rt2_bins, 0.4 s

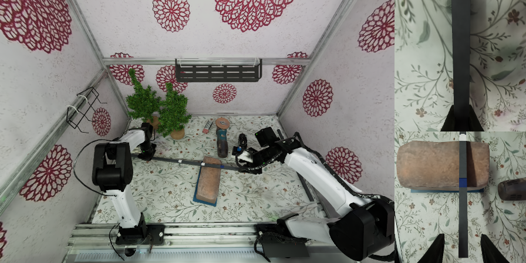R 250 -150 166, 12 49 -87, 97 -23 0, 47. L 367 335 36, 3 10 -99, 97 -24 1, 14. Camera -56 59 795, 63 0 -77, -1 -100 0

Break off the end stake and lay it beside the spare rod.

0 133 140 105 128 127 127 130 128 128 128 128 128 128 255
